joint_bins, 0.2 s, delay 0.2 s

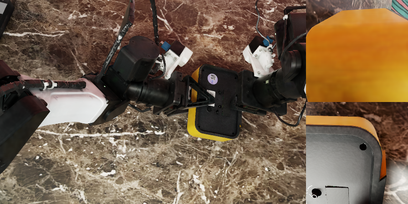R joints 16 122 94 -59 -24 8, 379 -119 54, -7 41 -91, 13 -90 -41, 0. L joints -31 125 63 29 45 -65, 369 -55 45, 14 -91 -38, 6 -37 93, 40. Camera 124 -13 754, 30 8 -95, 25 -97 0

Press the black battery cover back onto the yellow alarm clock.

127 128 128 128 127 130 41 128 128 128 128 128 128 65
